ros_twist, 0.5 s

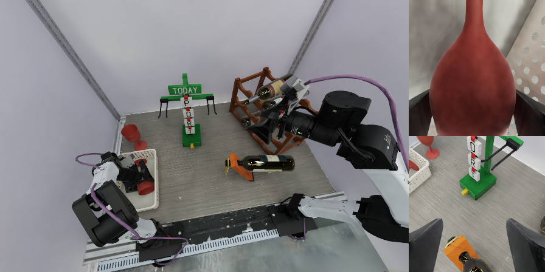R 244 -104 443, 73 62 -27, 65 -76 0, 69. L 240 366 43, 17 -31 -94, 27 -90 34, 79. Camera -27 107 824, 53 -8 -84, -17 -99 -1

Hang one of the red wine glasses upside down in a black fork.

right_twist: {linear: {x: 0.000, y: 0.000, z: 0.000}, angular: {x: 0.00, y: 0.00, z: 0.00}}
right_gripper: {position: 0.070}
left_twist: {linear: {x: 0.001, y: -0.002, z: 0.139}, angular: {x: 0.00, y: 0.00, z: 0.00}}
left_gripper: {position: 0.065}
